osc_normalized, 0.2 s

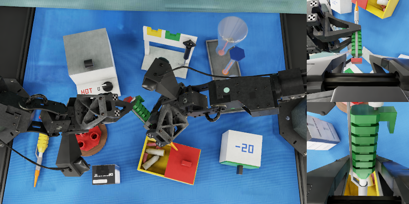R -42 13 169, -8 63 -77, 85 -36 -39, 25. L -32 75 224, 23 -69 -68, -2 70 -72, 43. Camera -180 4 819, 27 0 -96, 3 -100 1

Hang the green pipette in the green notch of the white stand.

[0.002, 0.000, 0.000, 0.000, 0.000, 0.000, 0.99, 0.012, -0.071, -0.043, 0.028, -0.028, -0.030, -0.30]
